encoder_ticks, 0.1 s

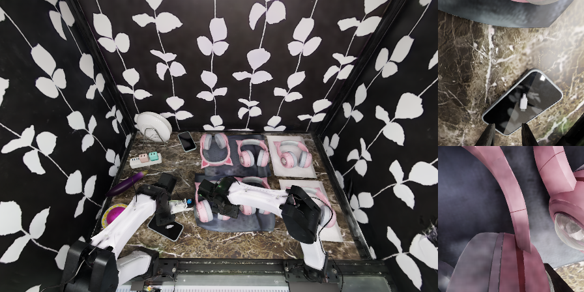R joints 61 117 89 -63 11 75, 214 12 64, 14 -10 -98, -26 -96 6, 57. L joints -16 68 43 -59 -1 56, 184 256 84, 9 -1 -100, -95 -30 -8, 30. Camera -109 58 897, 64 -1 -77, 0 -100 2
2740,3384,3066,1331,2169,2899,57,1870,2821,2533,1375,2036,2689,30

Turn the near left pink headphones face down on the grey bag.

2741,3384,3067,1325,2175,2900,17,1865,2828,2525,1335,2042,2683,30
